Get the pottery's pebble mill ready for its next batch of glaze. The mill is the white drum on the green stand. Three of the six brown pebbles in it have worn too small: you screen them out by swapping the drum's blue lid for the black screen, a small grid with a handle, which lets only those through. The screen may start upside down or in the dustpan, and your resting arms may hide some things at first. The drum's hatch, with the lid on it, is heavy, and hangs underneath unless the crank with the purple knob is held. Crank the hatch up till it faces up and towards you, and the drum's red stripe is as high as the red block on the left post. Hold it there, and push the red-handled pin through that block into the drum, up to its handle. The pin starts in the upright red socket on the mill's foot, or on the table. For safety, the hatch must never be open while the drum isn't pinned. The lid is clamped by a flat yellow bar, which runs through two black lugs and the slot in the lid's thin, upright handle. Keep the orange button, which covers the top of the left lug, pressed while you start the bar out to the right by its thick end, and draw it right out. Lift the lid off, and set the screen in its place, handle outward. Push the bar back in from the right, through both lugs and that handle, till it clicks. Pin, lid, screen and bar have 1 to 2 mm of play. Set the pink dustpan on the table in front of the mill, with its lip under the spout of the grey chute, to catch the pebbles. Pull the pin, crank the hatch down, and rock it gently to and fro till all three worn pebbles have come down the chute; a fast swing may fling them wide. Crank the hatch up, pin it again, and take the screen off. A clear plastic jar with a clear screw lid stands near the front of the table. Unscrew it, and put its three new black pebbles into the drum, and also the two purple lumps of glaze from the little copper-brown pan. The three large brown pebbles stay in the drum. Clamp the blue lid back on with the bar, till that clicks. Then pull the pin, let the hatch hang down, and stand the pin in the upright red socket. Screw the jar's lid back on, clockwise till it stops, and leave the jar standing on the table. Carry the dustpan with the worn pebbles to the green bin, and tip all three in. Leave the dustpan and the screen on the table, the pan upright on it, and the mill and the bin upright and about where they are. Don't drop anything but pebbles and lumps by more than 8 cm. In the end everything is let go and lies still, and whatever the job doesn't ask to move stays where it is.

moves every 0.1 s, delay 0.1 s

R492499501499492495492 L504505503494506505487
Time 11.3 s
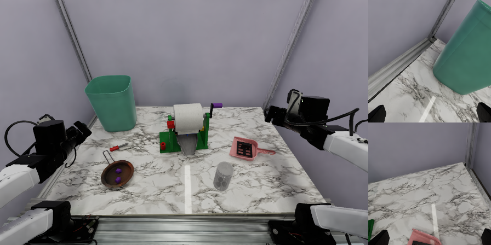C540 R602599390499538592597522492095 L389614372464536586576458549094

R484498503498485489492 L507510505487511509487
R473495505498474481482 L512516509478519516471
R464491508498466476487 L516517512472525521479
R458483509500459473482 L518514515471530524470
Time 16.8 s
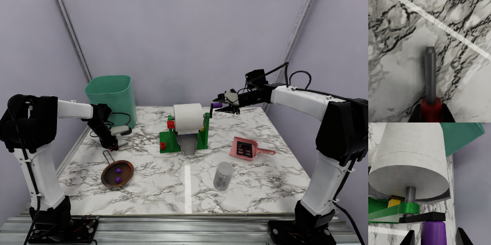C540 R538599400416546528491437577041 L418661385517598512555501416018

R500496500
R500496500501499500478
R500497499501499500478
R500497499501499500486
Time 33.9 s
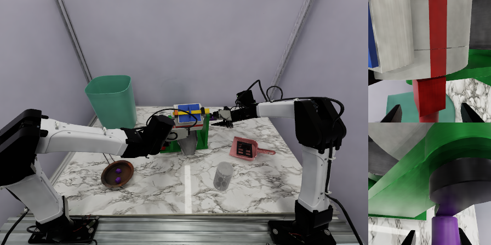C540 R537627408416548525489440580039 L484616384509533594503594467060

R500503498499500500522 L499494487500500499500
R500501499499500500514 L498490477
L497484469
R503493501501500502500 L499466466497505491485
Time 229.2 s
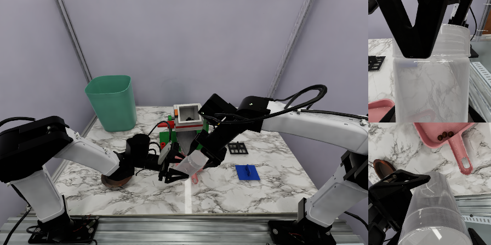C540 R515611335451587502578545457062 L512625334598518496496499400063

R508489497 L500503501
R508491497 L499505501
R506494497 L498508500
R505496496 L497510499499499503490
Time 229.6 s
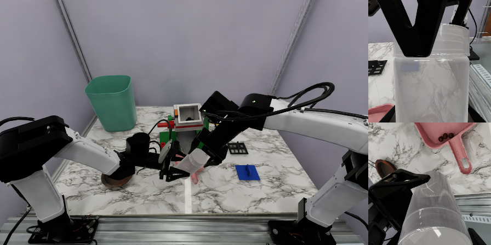C540 R515609335451587503578546457062 L513623334599515496496502400063

R505498496 L497512499498499503490
R504499497 L497513499498499504490
R504500497 L497513499498499504490
R503500498 L497514499497499504490
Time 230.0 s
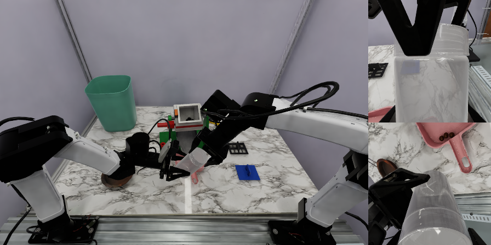C540 R516608335450587502578546457062 L513622334599514496496503400063

R502500498 L496514499497499504490
R502500499 L496513499497499504490
R502501499 L496513499497500504490
R502501499 L497513498497500504490
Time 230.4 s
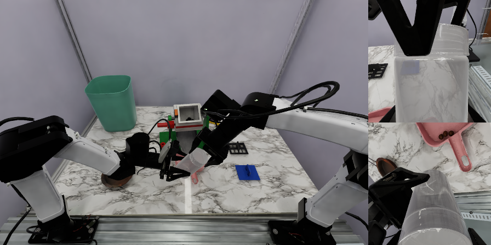C540 R516608334450586501578546457062 L513622334599514496496503400063

L497513498497500504490
L497513499497500504490
L497513499497500504490
R502501500 L497513499497500505490
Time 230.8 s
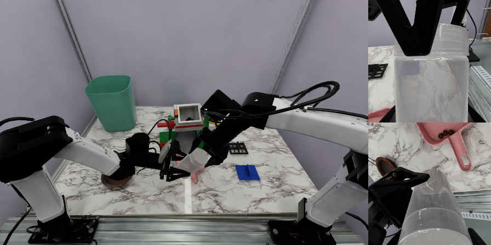C540 R516608334450586501578546457062 L513622334599514496496504400063

R501500501501499499490 L497513499497500505490
R500500502502498499490 L497513499497500505490
L497513499497500505490
L497513499496500505490
L497513499496500505490
L497513499496500505490
L497513499496500505490
L497513499496500505490
L497513499496500505490
L497513499496500505490
L497514499495500505490
R500501502 L497514499495500505490
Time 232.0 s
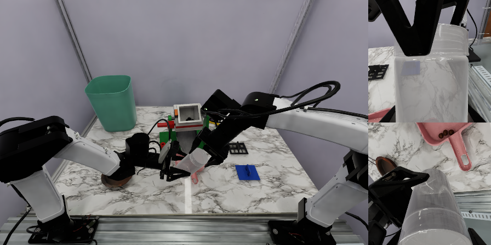C540 R516608334450586501578546458062 L513621334599513497496505400062

R500501502 L497514499495500505490
R500501502 L497514499495500505490
R500501502 L497514499495500505505
R500501502 L496514499495500505500
R500502502 L496514498495500505500
R500502501 L496515498495500505500
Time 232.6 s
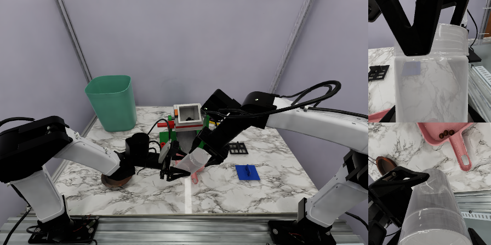C540 R516607334450586501578546458062 L513621334599513497497505400063

R500502501 L496515498495500505500
R500502501 L496515498494501506514
R500502501 L496515498494501506514
R499502502 L497514498494501506511
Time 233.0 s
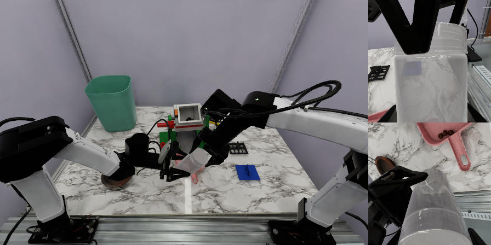C540 R517608334451587500579544458062 L513622334599514497497506400070

R493499505503500503490 L499507500494500503500
R491498506503500504490 L501502500496501501500
R491498506503500504490 L501499500497501500500
R507499507502501497490 L501497500497501499519
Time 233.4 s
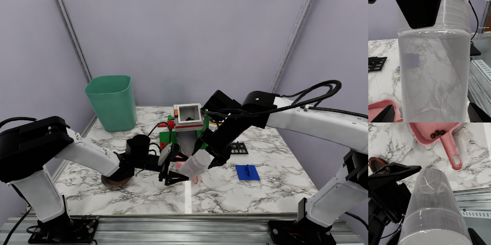C540 R518608333453588499580542457062 L512626334598518497496503400076

R524500508501502489490 L502495500498500499519
R550506510499505477490 L502494500499500498512
R571512510497507467490 L502495500
R575534507496508460490 L496494501
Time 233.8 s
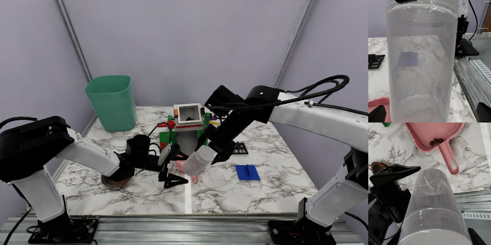C540 R523606336458591502581539456062 L512626333598519496496500400094

R572552503494507457490 L490493501
R554559499494505463490 L480491502
R542561498494504469490 L471490501
R530551498496503479490 L461484503506499499493
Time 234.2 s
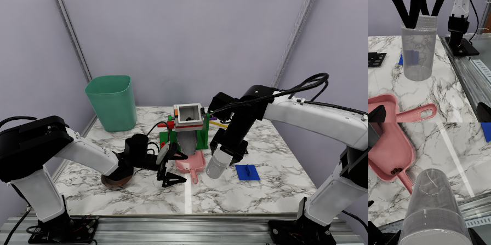C540 R539615339486599502586513450062 L509626335598519497497499400094

R520542499498502486490 L456480506510498499493
R513534500499502491490 L461476515521494502476
R509529501499502493490 L469475523530491504480
R509525500499502493490 L475476529537488508480
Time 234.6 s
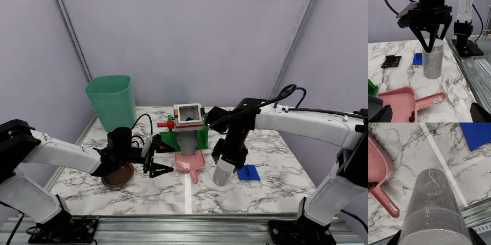C540 R543625338496600500586504449062 L497618340599516504503509400075

R509525500499502493490 L477476537541484510492
R511522499498502492490 L477477546544482513495
R511519498498502492490 L476477550546481515500
R512516497498502492490 L474490553545480518500
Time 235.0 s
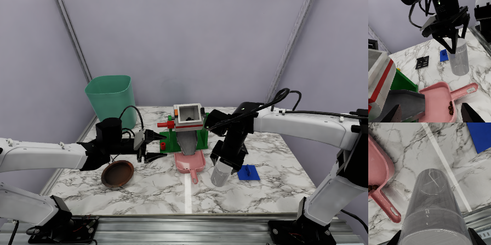C540 R542628339494600501586506450062 L490610350596517523514544411061

R513515497497502492490 L471500555544480520500
R513515496497502491490 L472506552541482521500
R513515496497502491490 L475506549538483521500
R512513496498501492490 L481503540531487518500
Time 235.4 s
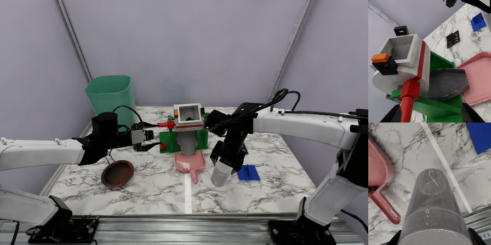C540 R542629339495600501586505449062 L482612365587521546516575435061

R509509497498501494490 L485496533528489514500
R506503498499501497490 L490490523521493508500
R503501498 L494487516516495505500
R503501498 L497487511511497502500
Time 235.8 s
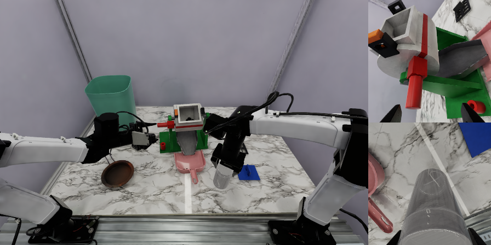C540 R544632339499600500586501449062 L478615373580523556509587451061

R503501498 L499487508509497501500
R503501498 L499488508508497500500
R503501498 L499488507507498500500
R503501498 L500489506506498500500
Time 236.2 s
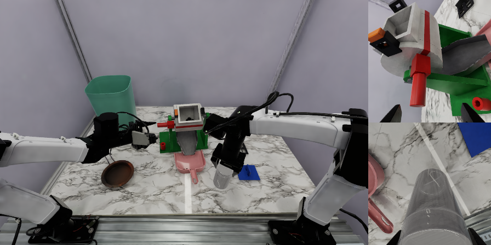C540 R544632339500600500586500448062 L477615374579521558509589456061

R503501498 L500492504504499500500
R503500499 L500496502
R503501499
R503500499
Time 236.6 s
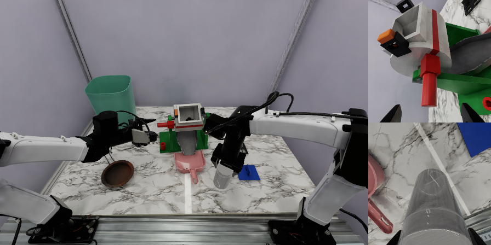C540 R544632339500600500586500448062 L477612376578518560509591460061

R502501498
R502501499
R502500499
R502500499
R502500501498500500490
R501500504496500501490
R500500506495500502490
R498499507494499503490
R496499505496498503490
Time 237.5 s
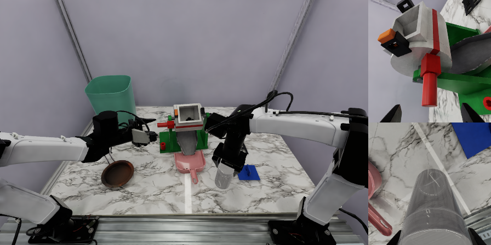C540 R545632340500600497584498446062 L477612376578518560509591460061

R495499504497497503490
R495499502499498503514
R494499502499498503510
R494498502499498503508
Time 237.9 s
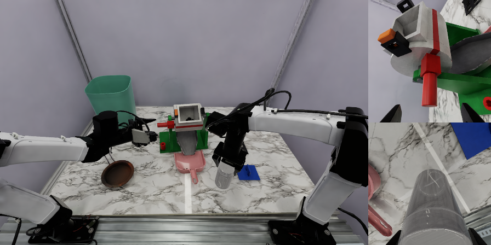C540 R546632340501600494584496447068 L477612376578518560509591460061

R491496505501498505500
R490495505502498506500
R489495505502499506500
R489495505502499506518
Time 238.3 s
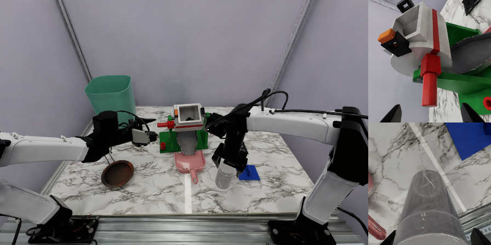C540 R547633340503600493585494448072 L477612376578518560509591460061

R490495505502500505518
R492495504502500504513
R494496503502500503500
R497497501
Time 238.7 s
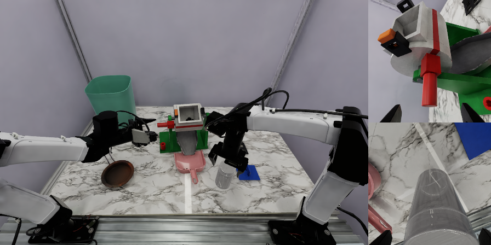C540 R545632341499600494586497448090 L477612376578518560509591460061

R499498500
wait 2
R501492499
R502486499
R503475498
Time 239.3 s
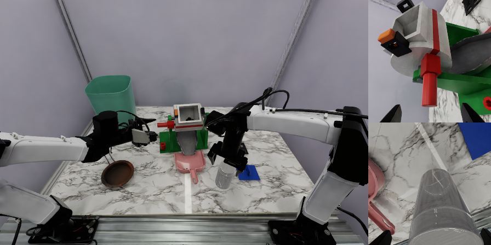C540 R544632341498600495586499448090 L477612376578518560509591460061

R506468496
R527470500501494497485
R546474505504488496485
R569485510507481494469
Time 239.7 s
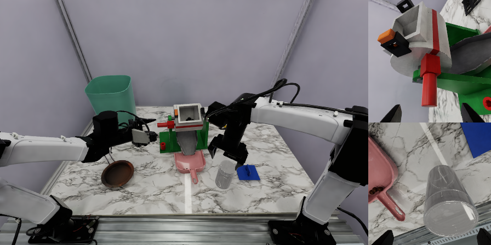C540 R544623343495600498587503450081 L477612376578518560509591460061

R581494514510475492478
R581516513512469489471
R573531515514464488484
R548547512514464489489
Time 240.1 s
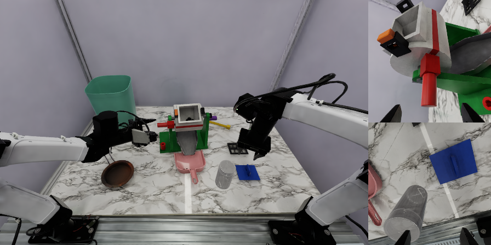C540 R566620347497600507594506466045 L477612376578519560509591460061

R526553514514467491500
R509547514513473494500
R502539515511479496500
R500522514510487497500
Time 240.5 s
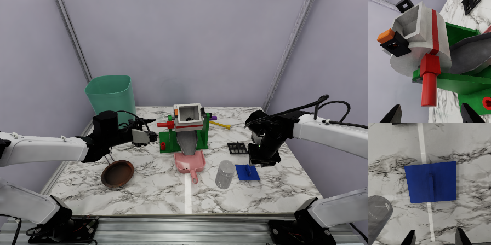C540 R576634348500599515600501493039 L477612376578519560509591460061

R500511512508492498500
R501506508505496498500
R503506503503498498500
R505507500502499497500
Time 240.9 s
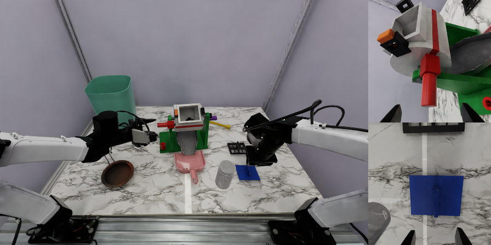C540 R575637351498598521600502502039 L477612376578519560509591460061

R505507499501499497500
R505506499501499497500
R502503500
hold
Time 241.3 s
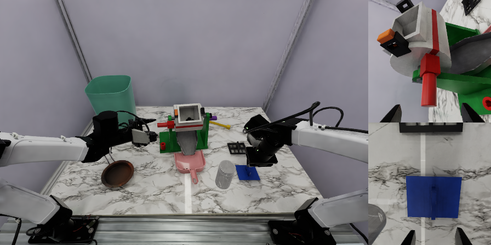C540 R576638351500598522600500502039 L477612376578519560509591460061

hold
hold
hold
hold
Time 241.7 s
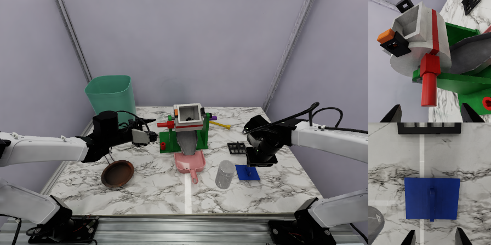C540 R576638351501597523600499503039 L477612376578519560509591460061

hold
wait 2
R501507500500501500500
R501515501500502500500
R501520503501502499500
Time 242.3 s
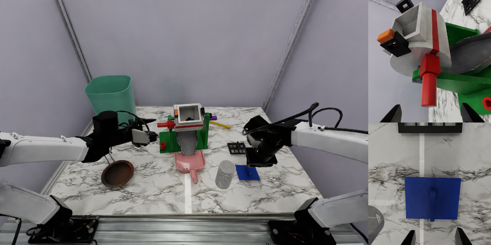C540 R576639351501597522600499503039 L477612376578519560509591460061

R499521506502503500500
R498519509502503500500
R498519509
R498518509
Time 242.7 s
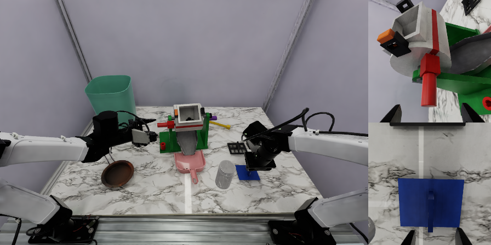C540 R576645351501597523600498503039 L477612376578519560509591460061

R499518508
R500517508
R500517508
R501513507
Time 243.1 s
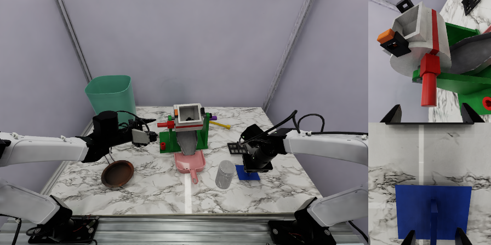C540 R576649352501597524600498503039 L477612376578519560509591460061

R501509505
R501505504500502500480
R502504503500502499480
R502504502499502499488
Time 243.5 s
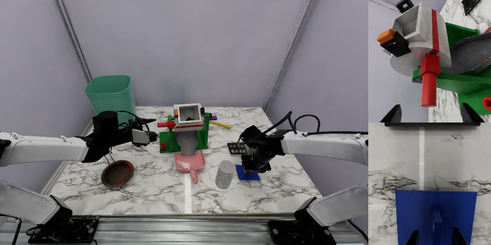C540 R575651353500597525600499503026 L477612376578519560509591460061

R503505502
R503504501
R502503501
R501501501500501500481
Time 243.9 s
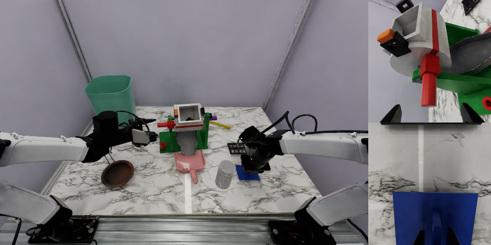C540 R575652353502597524600498502020 L477612376578519560509591460061

R501500501500501500481
R501500501500501500491
R501500500500501500495
R500500500500501500495
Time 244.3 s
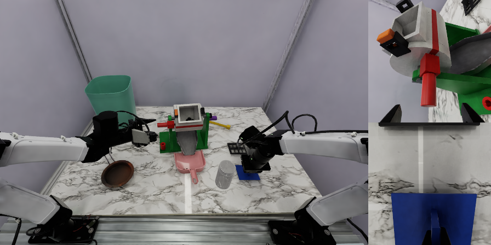C540 R576652353502597524600498502006 L477612376578519560509591460061

R500500500500501500495
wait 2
R500494500
R500487500
R500476500
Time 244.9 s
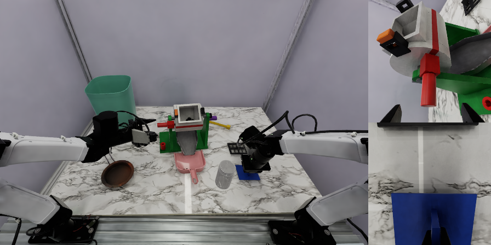C540 R576652353502597524600498501006 L477612376578519560509591460061

R500464501
R498459503
R498459503502499502495
R500470500
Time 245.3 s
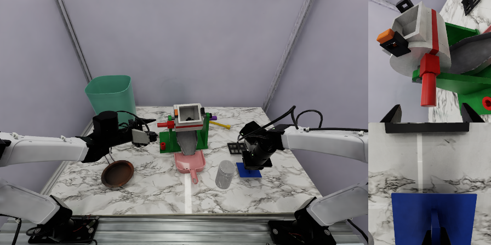C540 R576646354503597523600497501006 L477612376578519560509591460061

R501481498
R500486498
R498487500
R497487502503499502495
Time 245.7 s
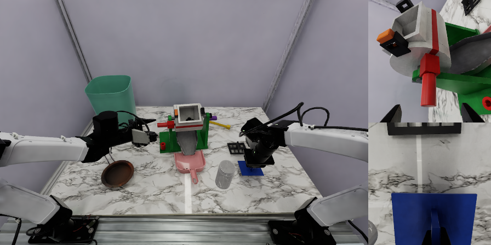C540 R576643353504598521600496500006 L477612376578519560509591460061

R496486503503499502495
R496487503503499502495
R497491503502499502495
R499497500
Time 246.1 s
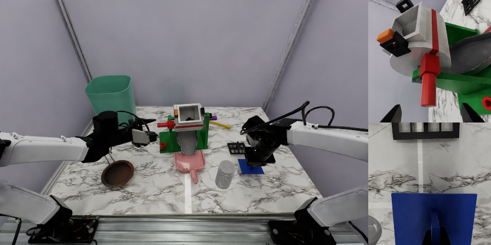C540 R576640354502597524600498500006 L477612376578519560509591460061

hold
hold
hold
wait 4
R495484501503499500495
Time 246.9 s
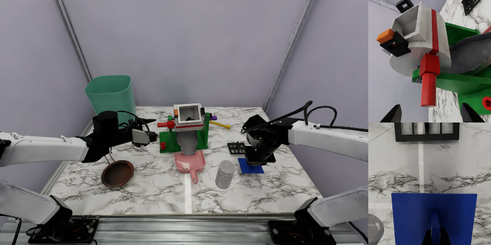C540 R576639353502597524600498500006 L477612376578519560509591460061

R491466503507498501495
R486440505511497501495
R483422508515497502495
R484416507516498501495
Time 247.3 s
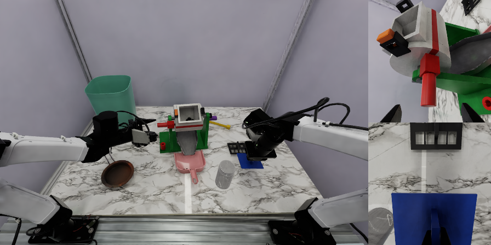C540 R572628355498595530600501504006 L477612376578519560509591460061

R488419504515500499495
R488423502514501498495
R487424504514502498495
R473436510515502498495
